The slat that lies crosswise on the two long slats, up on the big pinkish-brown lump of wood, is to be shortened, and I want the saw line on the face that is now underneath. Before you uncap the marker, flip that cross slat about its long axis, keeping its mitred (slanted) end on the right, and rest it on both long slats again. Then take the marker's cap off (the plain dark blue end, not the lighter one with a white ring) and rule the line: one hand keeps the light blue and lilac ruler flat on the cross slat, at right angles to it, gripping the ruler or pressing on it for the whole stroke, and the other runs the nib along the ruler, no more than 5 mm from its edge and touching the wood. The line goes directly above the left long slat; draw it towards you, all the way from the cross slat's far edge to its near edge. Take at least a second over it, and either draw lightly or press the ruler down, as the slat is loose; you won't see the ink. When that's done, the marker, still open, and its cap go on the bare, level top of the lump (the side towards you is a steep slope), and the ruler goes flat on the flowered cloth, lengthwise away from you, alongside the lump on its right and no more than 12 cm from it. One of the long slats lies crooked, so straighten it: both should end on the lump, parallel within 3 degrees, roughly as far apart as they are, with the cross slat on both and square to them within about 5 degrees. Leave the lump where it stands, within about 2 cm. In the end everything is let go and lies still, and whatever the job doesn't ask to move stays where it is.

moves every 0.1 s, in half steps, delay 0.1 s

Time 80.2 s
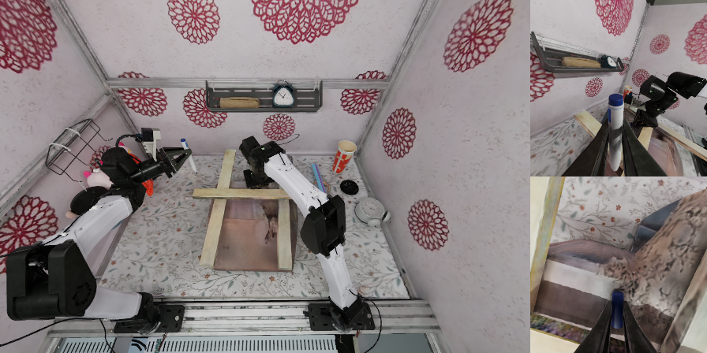C550 R493655369490594531596501527022 L440610370582496557554476419014

R504472500506502497505 L510512494488508498490
R506438497508502502500 L509512496489506499490
R507404495511502506500 L508510498492504498490
R532394499514504508500 L505510498492502498490
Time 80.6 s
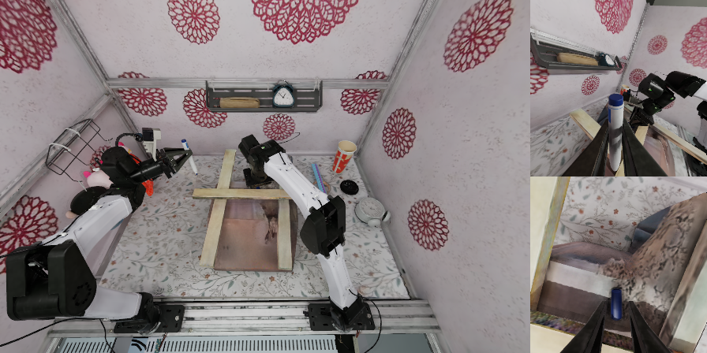C550 R494651369491593535597500526032 L441610370584497555552473419014

R560406503510506507500 L505508498
R605440504506508506500 L505506498
R637450520508510507500 L503506499
R653460515513508509500 L503504499
